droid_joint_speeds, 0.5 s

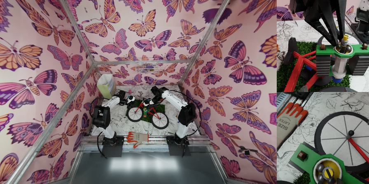R joints 31 106 95 -76 -45 -86, 247 -25 199, -33 64 -70, 89 46 0, 15. L joints -12 100 68 -48 75 78, 285 79 199, -14 -96 -25, -99 15 0, 41. Camera -116 49 883, 64 1 -77, 0 -100 -2

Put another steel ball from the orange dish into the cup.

[-0.04, 0.01, 0.08, -0.17, 0.00, -0.07, 0.83, -0.02, 0.00, 0.15, -0.28, -0.17, -0.11, 0.57]
